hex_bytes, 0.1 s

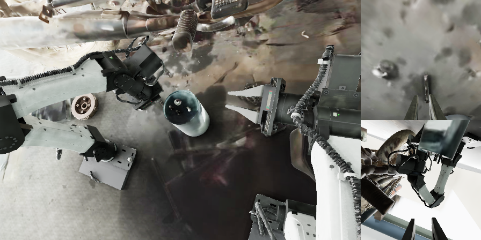R -36 468 172, -94 13 31, -25 32 -91, 22. L -300 675 278, -1 100 7, 86 -3 50, 15. Camera 712, -29 92 27, 95 30 0

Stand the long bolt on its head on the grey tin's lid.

800800800800800800C3B80580480F8088037E4D89
